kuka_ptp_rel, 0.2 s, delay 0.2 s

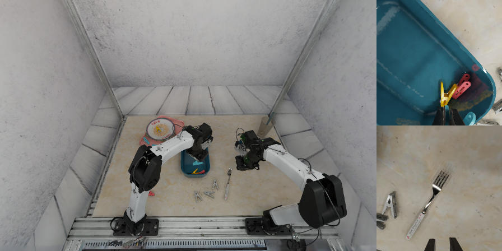R joints 17 81 59 -60 -8 6, 245 -204 119, 10 18 -98, 19 -97 -16, 16. L joints -43 116 98 -62 4 0, 306 3 116, 9 -18 -98, -70 -71 6, 3. Camera -139 59 879, 67 0 -74, 0 -100 -1

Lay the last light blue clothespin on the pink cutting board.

R: GRIP(15.0)
L: PTP_REL {A1 3.63, A2 -1.47, A3 -2.33, A4 2.59, A5 -0.25, A6 0.12}
L: GRIP(0.0)
